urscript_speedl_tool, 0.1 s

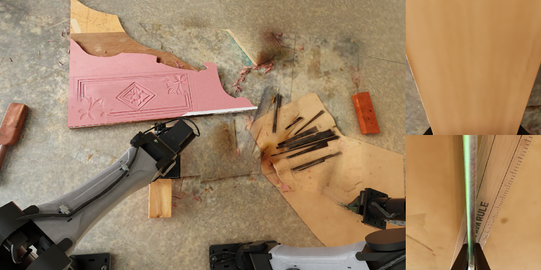R 578 694 -15, -1 100 1, -32 0 -95, 8. L -30 675 94, 2 100 2, 100 -2 4, 61. Camera 712, 13 95 29, 99 -14 0

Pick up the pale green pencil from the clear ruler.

speedl(in_tool([0.000, 0.000, 0.000, 0.00, 0.00, 0.00]), a=5) # right
rq_move(255) # right
speedl(in_tool([0.000, 0.000, 0.000, 0.00, 0.00, 0.00]), a=5) # left
rq_move(118) # left
